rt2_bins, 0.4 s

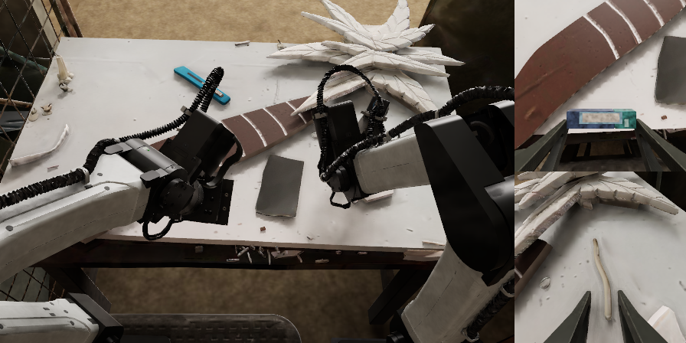R 359 -182 18, 64 -31 -70, -45 -89 -1, 35. L 235 104 62, 44 0 -90, -10 -99 -5, 85. Camera -117 4 692, 54 0 -84, 2 -100 2

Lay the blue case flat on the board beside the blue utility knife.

0 128 128 129 128 127 128 162 174 141 128 128 128 103 135
